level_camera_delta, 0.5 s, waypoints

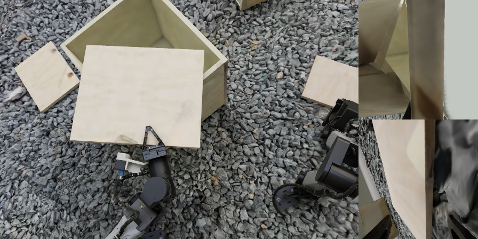R 458 1156 402, 35 67 65, -34 74 -58, 75. L -189 804 239, -26 -4 97, 11 -99 -2, 17. Camera 1191, -12 94 32, 99 13 0

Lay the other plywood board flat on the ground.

R501499501500500499499 L497489497505500493483
